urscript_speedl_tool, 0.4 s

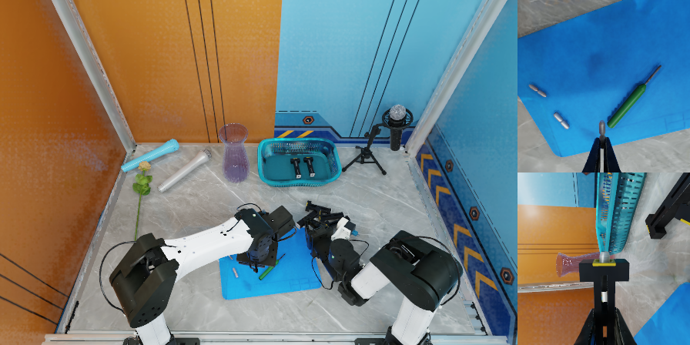R 155 804 469, -37 14 92, 10 99 -11, 16. L 2 816 352, 2 99 16, 99 0 -16, 4. Camera 900, 0 77 64, 100 -1 0

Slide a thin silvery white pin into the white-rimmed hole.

speedl(in_tool([-0.006, 0.000, -0.001, 0.00, -0.01, 0.00]), a=5) # right
rq_move(255) # right
speedl(in_tool([0.049, 0.030, -0.033, -0.10, 0.02, 0.67]), a=5) # left
rq_move(255) # left
